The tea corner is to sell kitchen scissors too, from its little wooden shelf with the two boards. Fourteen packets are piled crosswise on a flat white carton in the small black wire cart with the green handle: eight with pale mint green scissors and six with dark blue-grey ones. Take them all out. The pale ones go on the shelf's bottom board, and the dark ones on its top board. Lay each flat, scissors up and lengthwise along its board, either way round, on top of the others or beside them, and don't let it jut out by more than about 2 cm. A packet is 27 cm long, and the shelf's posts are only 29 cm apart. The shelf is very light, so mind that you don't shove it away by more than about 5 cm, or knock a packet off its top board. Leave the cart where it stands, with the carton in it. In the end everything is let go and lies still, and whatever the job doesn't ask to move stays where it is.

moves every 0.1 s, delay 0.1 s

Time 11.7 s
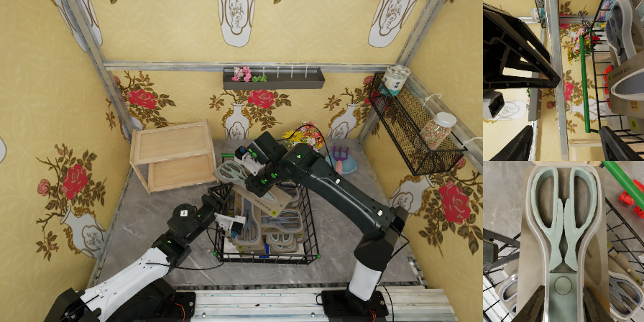C550 R511657353462587533565499576038 L497661351565504576497600497068

R499497501 L508492507
L507493506
L506492505
L506492505
L505493505501500499460
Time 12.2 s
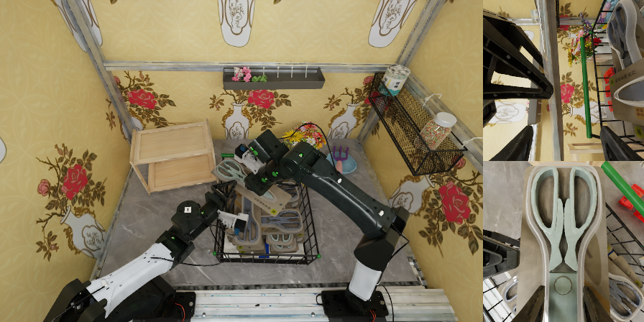C550 R511657353462586533565500576038 L499660353565504575497600497059

L504493504501500499460
L502494502501500499460
L502495502501500499470
L502495502501500499481
L502502502
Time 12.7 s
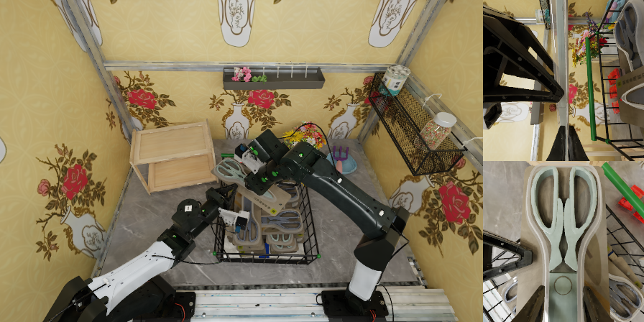C550 R510657354461586533564500577038 L499658354565501576500600498003

L502503501
L502502501
L501502500
L501502500
L501502500
L501502500
L501502500
L501502500
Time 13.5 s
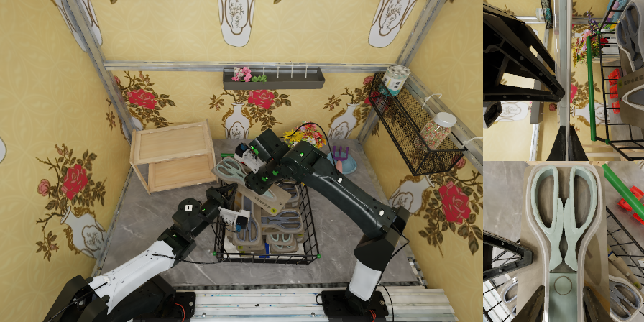C550 R511657354461586533565500576038 L499658354565501576500600498003

L500503500
R500501498500501500517 L500503500
R501501498500501499517 L500503500
R504497495499501499516 L500503500
R508493492 L499496499499500497498
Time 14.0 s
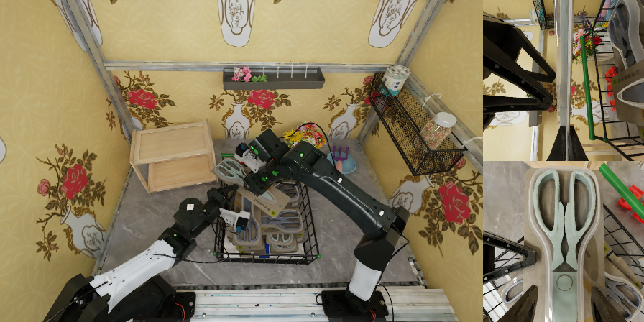C550 R510657354461586533565500576053 L500662354565508576492600497003

R511479492501501500500 L493491499500498494498
R513465491503501502500 L488494499498497494498
R510464495504506504500 L474499498497493495498
R509474497504510503500 L462506497494490496498
R507490497501509501500 L466510498494491496498
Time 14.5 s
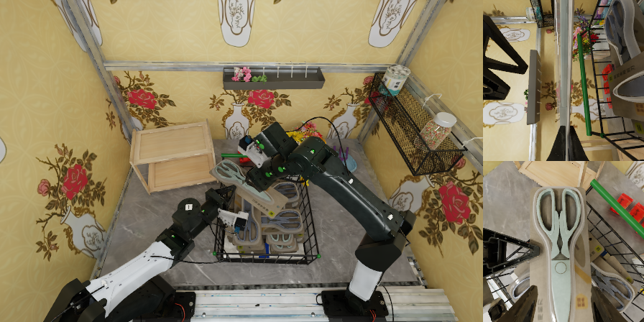C550 R512645353459582540570501571053 L493660353561507579494600496003

R505501498500511499500 L465513498493491497498
R505505498500513499500 L462515498493490497498
R504507497500515498500 L455515497493488496498
R503509496500517498500 L454512496495488495498
R503510497500518499500 L455513497495488495498
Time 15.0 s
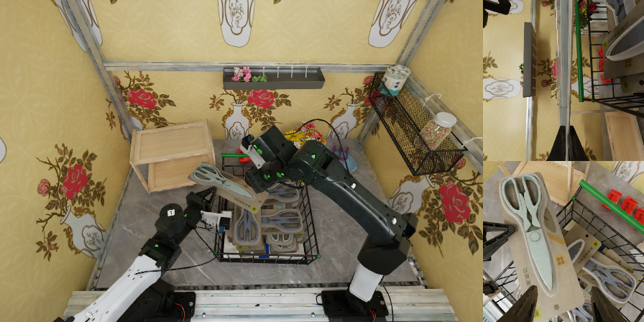C550 R511646351465582546580501560053 L476662353547509588497600492003

R504512498499516498500 L463514498495491496498
R504513499499516498509 L464514498495491496498
R504512499500516498509 L463513498496490495498
R503515498500515497505 L465512498496490495498
R503519497499515497500 L464512499497489495498
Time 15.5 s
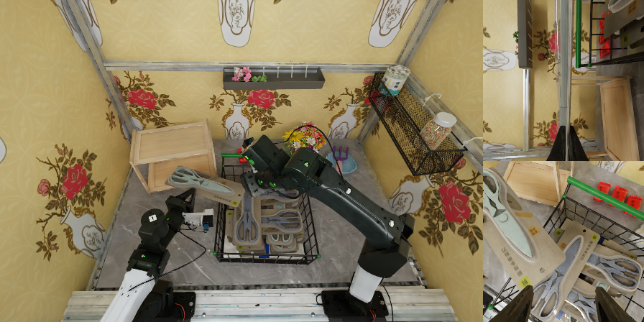C550 R511648349471581551589503546062 L460665353533510594500599490003

R503521497498516496500 L463513500498488495498
R503521498498515496500 L463513500498488496498
R502524498498516495500 L462514501499486496498
R502528498498516494500 L461512502500484497498
R503528498497514493500 L467510502501486497498
